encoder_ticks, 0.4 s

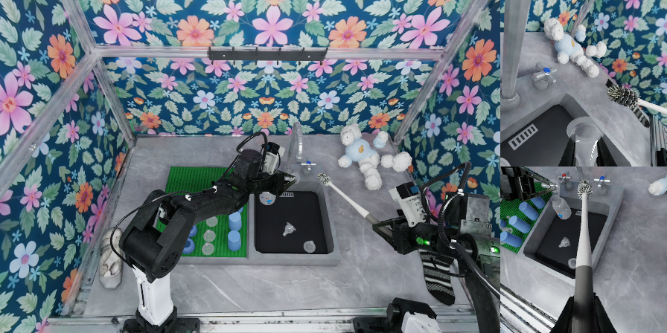R joints -11 41 55 -67 -33 -17, 192 -248 249, 58 43 -70, 38 -89 -24, 19. L joints -34 106 65 19 30 -24, 387 -53 184, 39 -86 -33, -67 -51 54, 18. Camera -116 86 856, 63 -2 -77, -1 -100 1
1920,2516,2677,1291,1669,1858,19,1660,3248,2787,2269,2384,1780,18

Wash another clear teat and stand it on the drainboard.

1694,2569,2674,1322,1620,1532,0,1660,3248,2787,2269,2384,1780,6
